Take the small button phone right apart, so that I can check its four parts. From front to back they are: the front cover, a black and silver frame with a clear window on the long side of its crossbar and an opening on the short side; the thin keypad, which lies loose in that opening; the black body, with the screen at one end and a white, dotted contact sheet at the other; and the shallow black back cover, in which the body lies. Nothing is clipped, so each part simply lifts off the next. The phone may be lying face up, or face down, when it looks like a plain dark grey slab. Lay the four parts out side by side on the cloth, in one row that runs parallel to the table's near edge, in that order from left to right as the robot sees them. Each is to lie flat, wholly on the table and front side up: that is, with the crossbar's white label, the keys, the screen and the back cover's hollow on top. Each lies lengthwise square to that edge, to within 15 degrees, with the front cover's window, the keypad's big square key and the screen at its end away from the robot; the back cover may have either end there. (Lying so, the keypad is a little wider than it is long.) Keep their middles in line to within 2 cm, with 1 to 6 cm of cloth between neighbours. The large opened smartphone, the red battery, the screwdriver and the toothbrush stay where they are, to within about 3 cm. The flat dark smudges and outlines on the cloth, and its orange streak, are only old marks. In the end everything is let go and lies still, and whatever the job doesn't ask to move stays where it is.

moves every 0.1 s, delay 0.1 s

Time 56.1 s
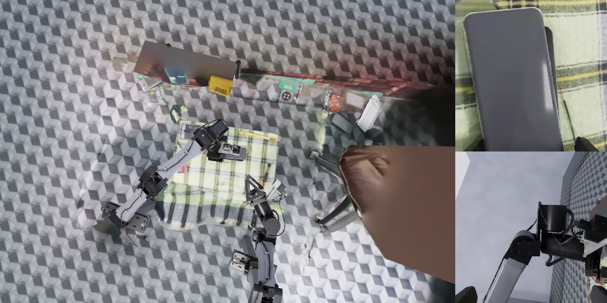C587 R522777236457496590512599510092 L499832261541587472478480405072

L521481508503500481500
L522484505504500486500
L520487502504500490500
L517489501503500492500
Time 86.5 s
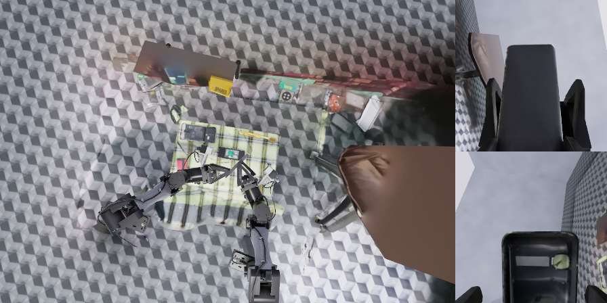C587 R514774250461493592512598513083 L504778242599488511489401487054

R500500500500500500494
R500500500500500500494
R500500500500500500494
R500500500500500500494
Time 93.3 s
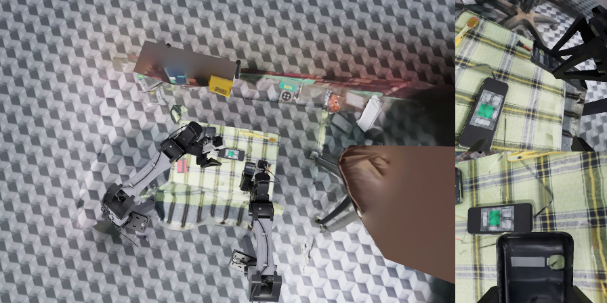C587 R526811240486585551595527483054 L495797257577558475502459409067

R514544487481496478500 L487521503518514519500
R512545488485498483500 L489519502517514518500
R511538488489499489500 L490515497512511515500
R509536490491500492500 L491516496512511515500
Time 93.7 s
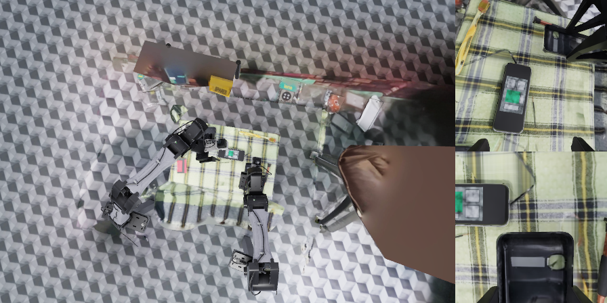C587 R528820239500592540599507485054 L494802261566573481496478402067

R506536491493500495500 L491515498512511515500
R505535491494500496500 L493512499510509513500
R504530491494500497500 L493512499511510514500
R503523492494500497500 L492513499511510514500
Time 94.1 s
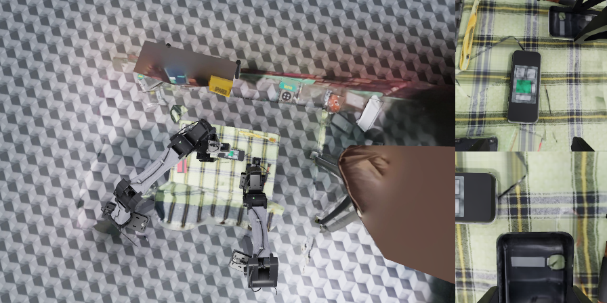C587 R529825238502592538599504485054 L493805262556581486488491401067

R503519494495500497500 L493511500510509513500
R503519493494500497500 L493509497506506510500
R503519493494500497500 L493506495502504508500
R503523492494500497500 L494504494499502506500
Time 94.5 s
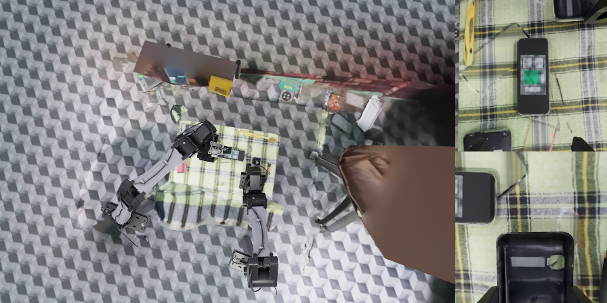C587 R529825238502592538599504485054 L492807264549587492481501402067

R503523493495500498500 L495503493498502505500
R501519494496500498500 L496502492498501504500
R501515496 L496502492497501504500
R501511497 L497501493497501503500
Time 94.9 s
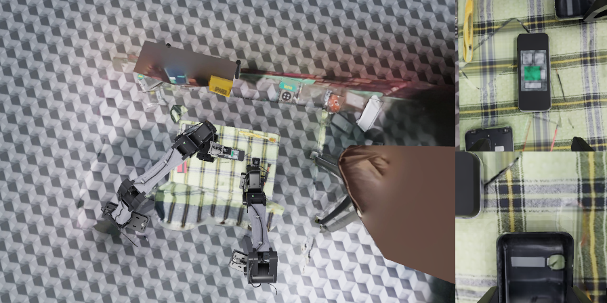C587 R530830237504594535599502485054 L492808264547588492480502402067

R500509497 L498501495498501502500
R500507496 L498502496
R500507496 L499501498
R500507496
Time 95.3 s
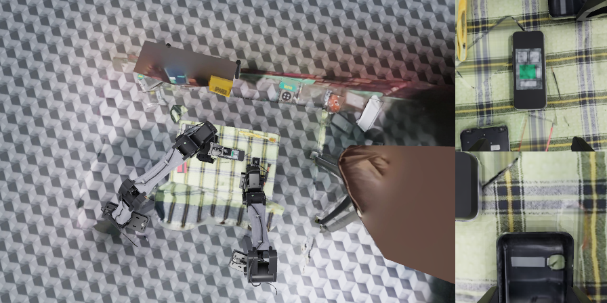C587 R530831237504593535599501485054 L491808263545589491480500402067

R501507495
R500506496
R500505496
R500502498
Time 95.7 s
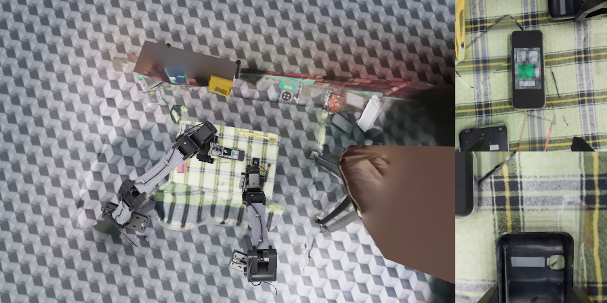C587 R530832237505594534599501485054 L491808263545589490480500402067

hold
hold
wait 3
R500501499500500500521
R500501499500500500521
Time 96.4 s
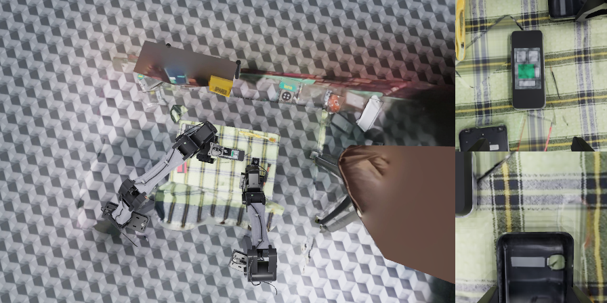C587 R530833236505594534599500485058 L491808263545589490479500402067

R500500499500500500513
R500499502
R500498502
R500498502
R500497502 L509513499
R500495502 L517525500
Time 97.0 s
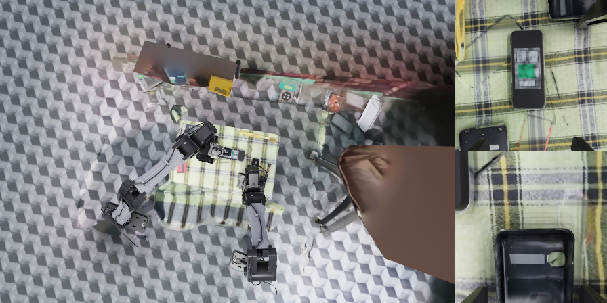C587 R530833236505594533599500485074 L491808263545589490479500402067

R500494502 L525536500
R500494502 L523527502
R500489502 L517510505502497498500
R500484502 L512494509504496496500
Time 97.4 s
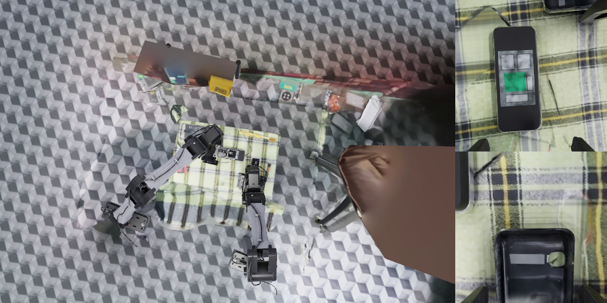C587 R530833236505594533599500485074 L495820260541590486477495403067

R500472502 L509488511505496496500
R500459503 L508488510505497496500
R500450505504501503500 L507488509504497496500
R500444505506502505500 L507489509504498497500
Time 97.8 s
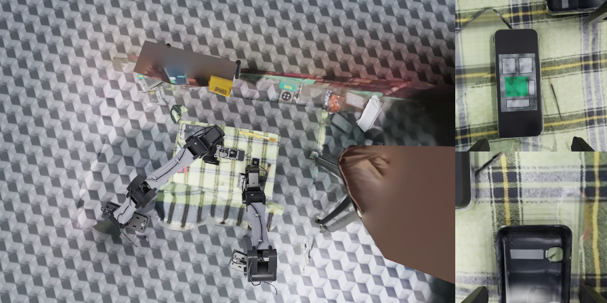C587 R530831235505595531599500485074 L496820260542590486478495403067

R499448503509503512500 L506489508504498497500
R498454503511505519500 L504490506503499497500
R497459504512506524500 L502494503
R496462504513507527500 L500495501
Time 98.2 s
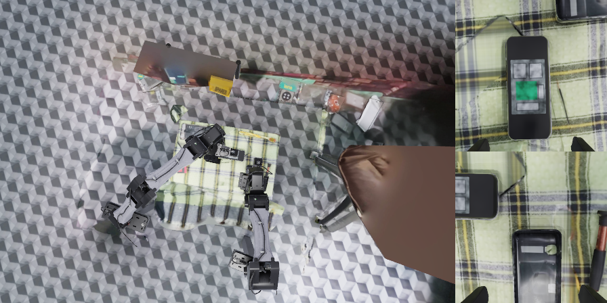C587 R530819237499593538598508484074 L498819262544589489480499402067

R492464504514507529500 L500495500
R489463506515506530500 L499496500
R489459509517507530500 L499496500
R489456511519506530500 L499496500
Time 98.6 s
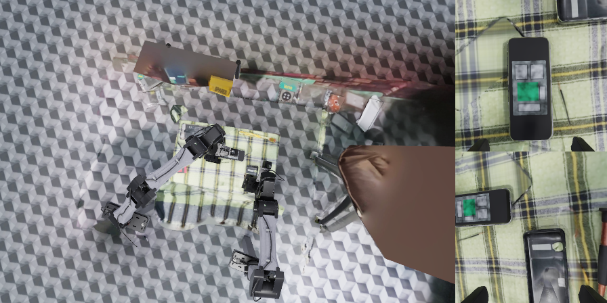C587 R531814237482587546592531478074 L498819262544589490480499402067

R490454511519506530505 L499496500
R491453511520506530505 L499496500
R491451512520506530500 L499496500
R491450511520506530500 L499496500
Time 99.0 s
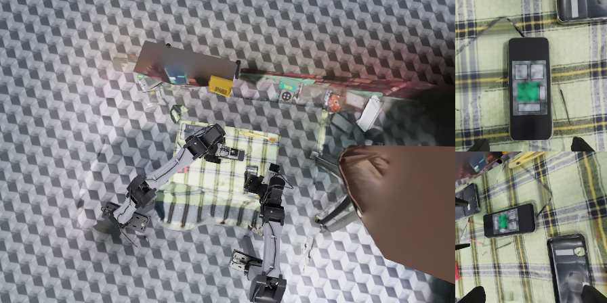C587 R530808238467574558580555475079 L498819262544589490480499402067

R492448512521505530500 L499497500
R493447512521505529500
R494446511522505529500
R494444510522505529500 L499502499
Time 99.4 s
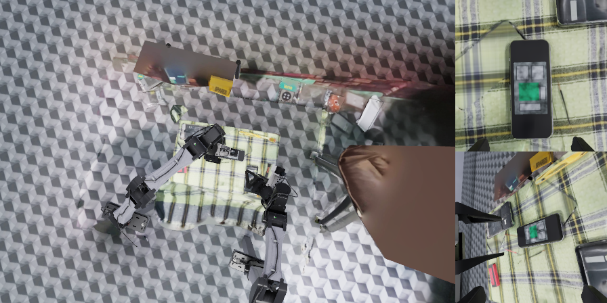C587 R529802240456557569561575476079 L498817262545589490480500402067

R495442509523504528500 L499502499
R496439509523504528500 L499502499
R497445507520502520500 L499502499
R498446505519502518500 L499502499
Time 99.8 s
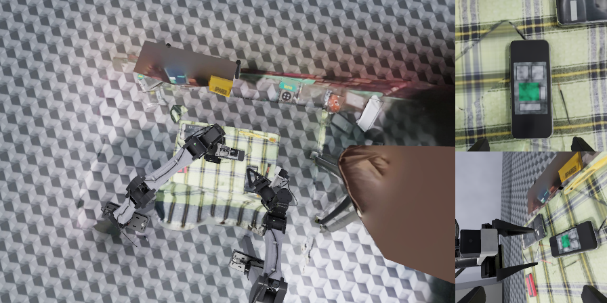C587 R528796243452537579538590481079 L498817262545589490480500402067

R499449504518501517500 L499502499
R499453502517501516500 L499502499
R499460500515500512500 L499502499
R499464500514500511505 L500502499
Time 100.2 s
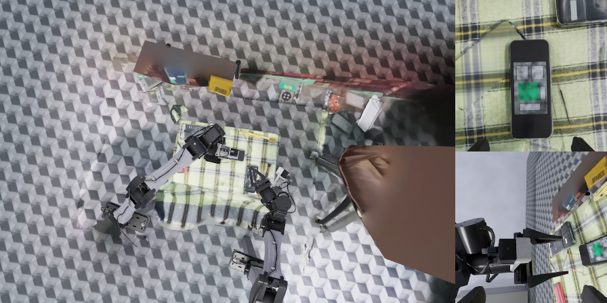C587 R527789245451521585524597490079 L498817262545589490480500402067

R499468499512500511505
R499470499512500511500
R499472500511500511500
R500476500510500510500
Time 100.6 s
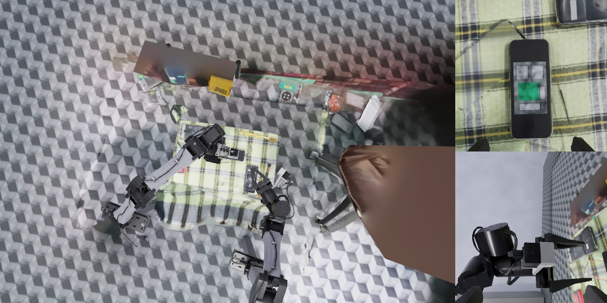C587 R528783245452510587514599497083 L498818262545589490480500402067

R501479500508500508500
R501482499507500505500
R500484498506499503500
R500488498505499501500
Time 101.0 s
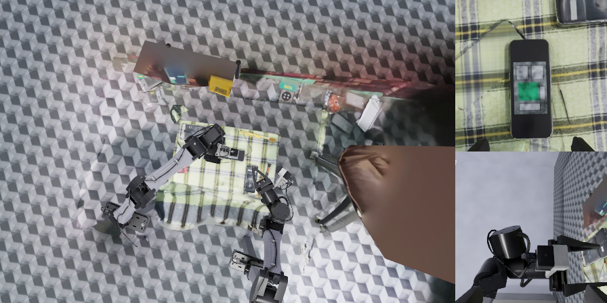C587 R528780246453503588507600501083 L498818262545589490480500402067

R500490498504499501500
R500491498504499501500
R500492498503499501500
R500495498
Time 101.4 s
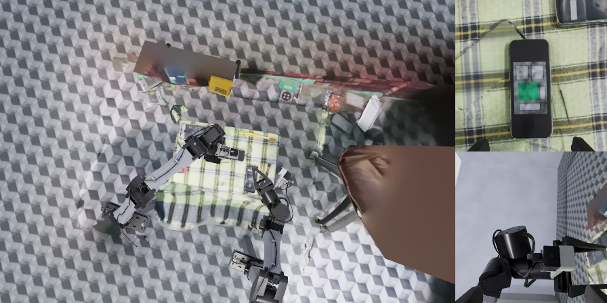C587 R528779245453500588506600503083 L498818262545589490480500402067

R500497499
R499498499
hold
hold
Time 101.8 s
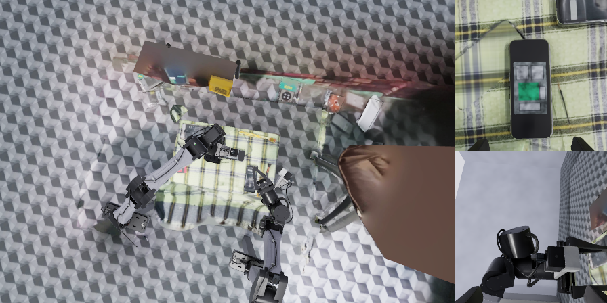C587 R528778245453499588506600505083 L498818262545589490480500402067

hold
L506511498
L511520497
L512523497500499501500
L515528496
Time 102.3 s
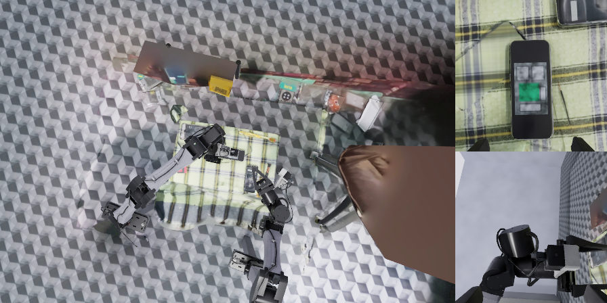C587 R528778245452499588506600505083 L499818262545589491480500402067

L514533495
L513534497
L511531499
L509526500
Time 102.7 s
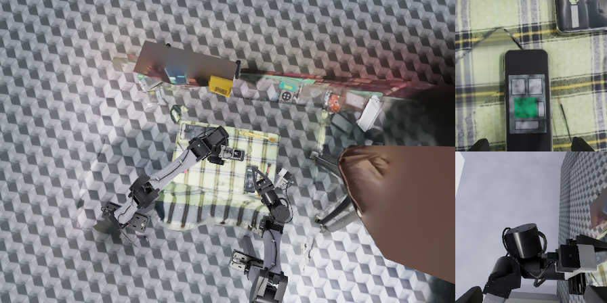C587 R527778245452499588506600505083 L502822261545588490479499402067

L507521501
L505518501
L504516501
L504516501
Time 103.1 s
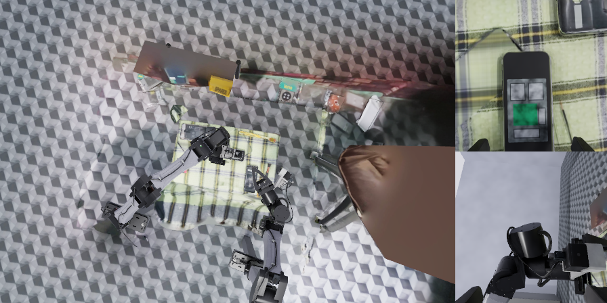C587 R527778245452499588506600505083 L503824261546588490480499402067

L505519500
L506520500
L505515500
L505511501
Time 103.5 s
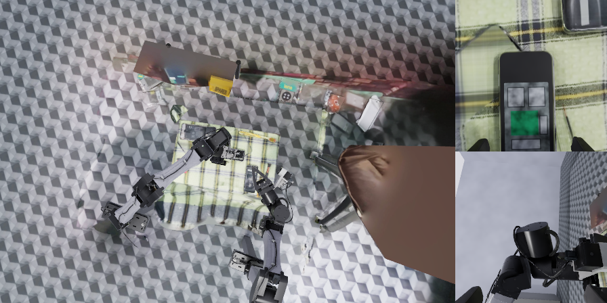C587 R527778245452499588506600504083 L504828260544589490480499402067

L505508502
L505507502
L504506501
L503505500
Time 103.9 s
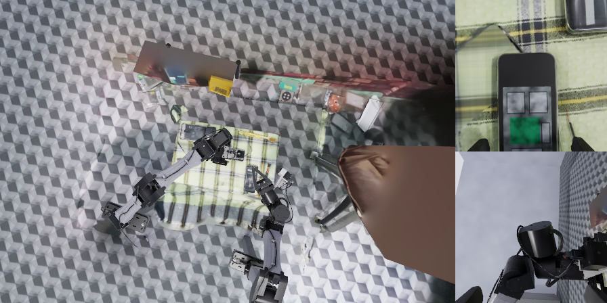C587 R527778245452499588505600504083 L504830261544589490480499402067

L502504501
L502503501
L502503501
L502503501
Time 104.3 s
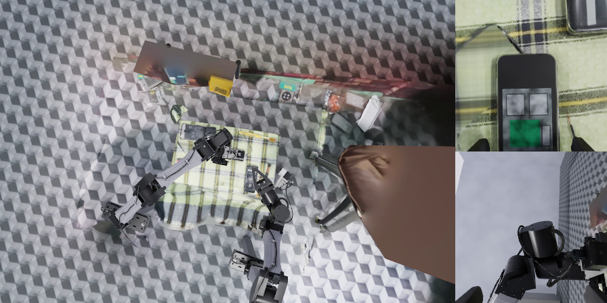C587 R527778245452499588505600504083 L505830261544589490480499402067

L501502500
hold
L502497501
L501497501
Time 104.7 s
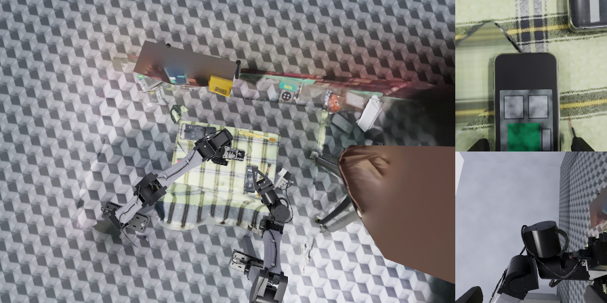C587 R527778245452499588505600504083 L505831260544589490480499402067

L501497501
L501497501
L501497501
L501498501
L501497501
L501498501
L501498501
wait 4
L500498500
L500496500
L500497500
L499498499
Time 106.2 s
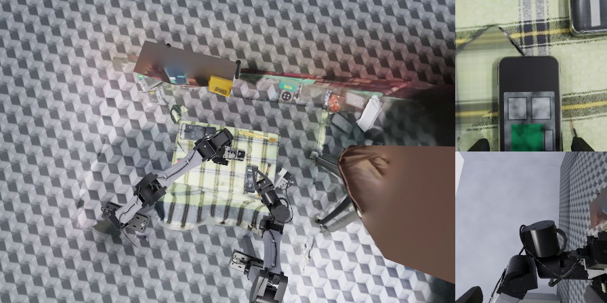C587 R527778245452499588506600504083 L506830261545589491480500402067

L498499498499500500495
L498500498499500500495
L498500498499500501491
L498500498499500501491
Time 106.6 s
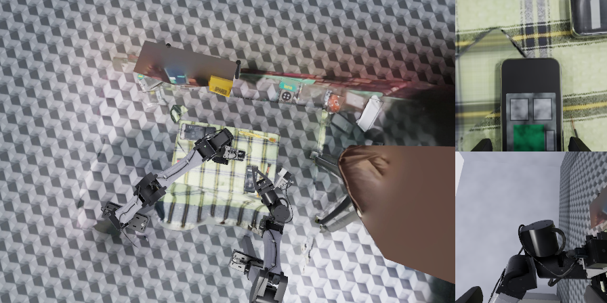C587 R527778245452499588506600504083 L506830261545589491480500402061

L498500498499500500491
L498500498499500500491
L498500498499500501491
L498500498499500501491
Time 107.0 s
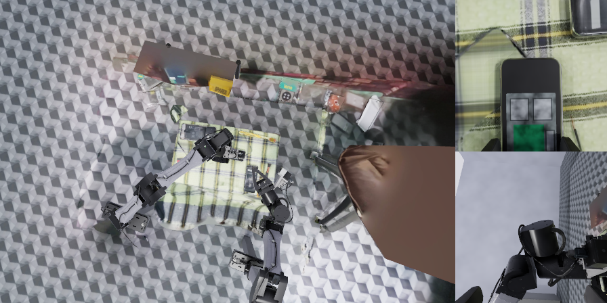C587 R527778245452499588506600504083 L506830261545589491480500402048

L498500498499500500491
L497501498499500501491
L497501498499500501495
L497501498
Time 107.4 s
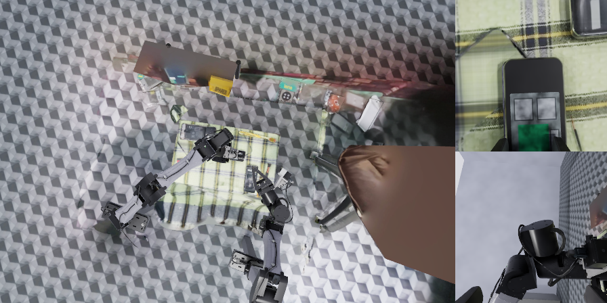C587 R527778245452499588506600504083 L506830261545589491480500402036

L497501498
L498500498
L498500498
L498500499
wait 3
L499500499500500500530
L499500499500500500530
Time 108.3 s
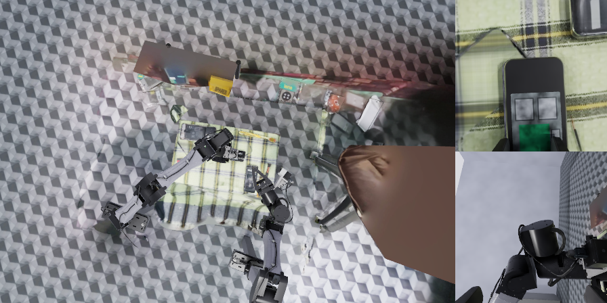C587 R527778245452499588506600504083 L506830261545589491480500402042

L499500499500500500516
hold
L503495502
L504494503
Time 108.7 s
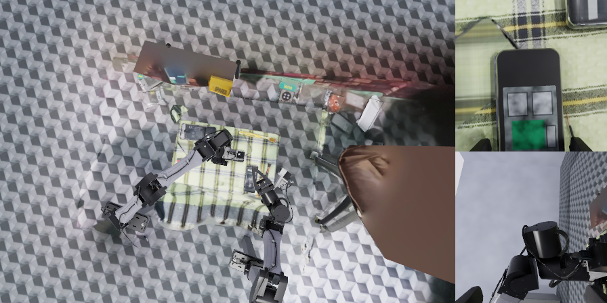C587 R527778245452499588506600504083 L504832260543590490481498402064

L504495503
L504496503
L504496503
L504496503
L504496503
L504496503
L504496503
L504496503
L503496503
L503496502
L502497502
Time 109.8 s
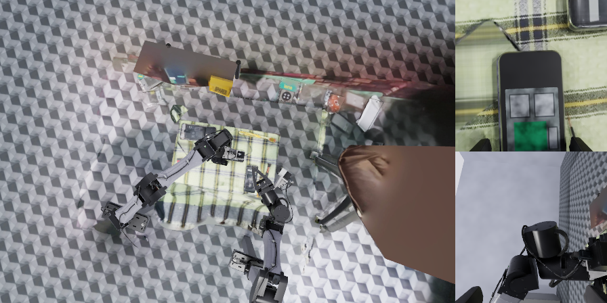C587 R527778245452499588506600504083 L505832260543590490481499402064

L501497501
L501497501
L501497501
L500497501
L500497500
L500498500
L500498500
L500498500
hold
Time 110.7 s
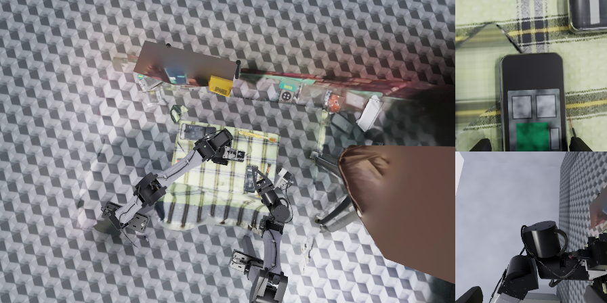C587 R527778245452499588506600504083 L505831260544589491480499402064

hold
hold
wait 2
L500501500500500500495
L500502500500500500495
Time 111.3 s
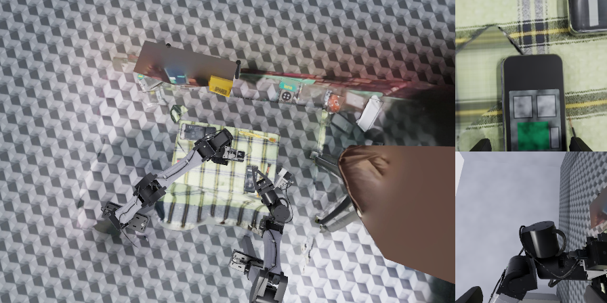C587 R527778245452499588506600504083 L505830261545589491480500402063

L500501500500500500491
L499502500499500501491
L499502499499500501491
L499502499499500501491
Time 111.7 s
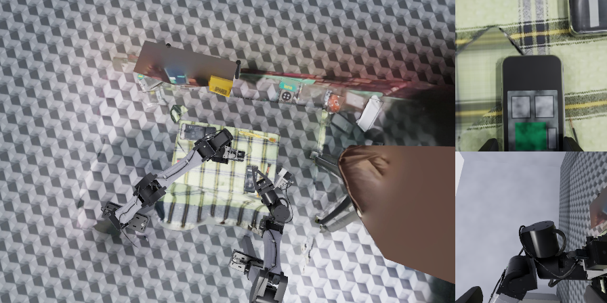C587 R527778245452499588506600504083 L505830261545589491480500402052

L499501499499500501491
L499501499499500501491
L499502499499500501495
L499502499499500501495
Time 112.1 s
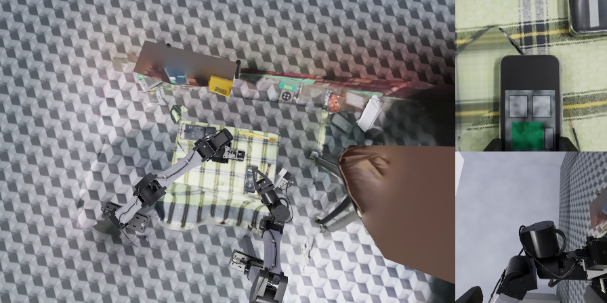C587 R527778245452499588506600504083 L505830261545589491480500402047

L499502500499500501495
L499502500500500500506
L499503499
L499505499
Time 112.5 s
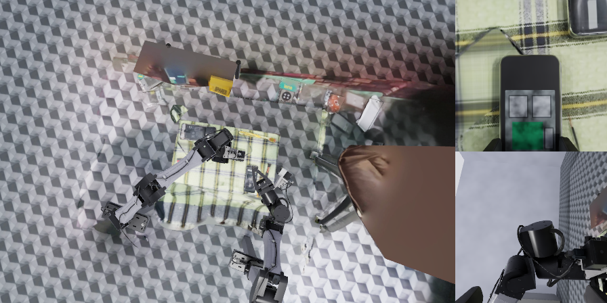C587 R527778245452499588506600504083 L505830261545589491480500402047

L499505499
L499504499
L499504499
L499503500
hold
